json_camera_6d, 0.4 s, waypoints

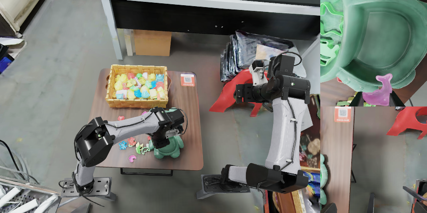R 339 -45 748, -3 1 100, 100 1 3, 92. L -10 169 900, -5 51 86, 38 80 -46, 30. Camera 933, 2 -50 -87
{"right": {"position": [0.339, -0.045, 0.748], "rotation": [0.005, -1.000, 0.014, 0.999, 0.006, 0.032], "gripper": 0.092}, "left": {"position": [-0.010, 0.169, 0.900], "rotation": [0.926, -0.301, 0.229, 0.375, 0.805, -0.460], "gripper": 0.030}}

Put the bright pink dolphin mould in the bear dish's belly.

{"right": {"position": [0.339, -0.045, 0.747], "rotation": [0.005, -1.000, 0.014, 0.999, 0.006, 0.032], "gripper": 0.092}, "left": {"position": [0.004, 0.192, 0.940], "rotation": [0.981, -0.153, 0.120, 0.192, 0.855, -0.482], "gripper": 0.027}}
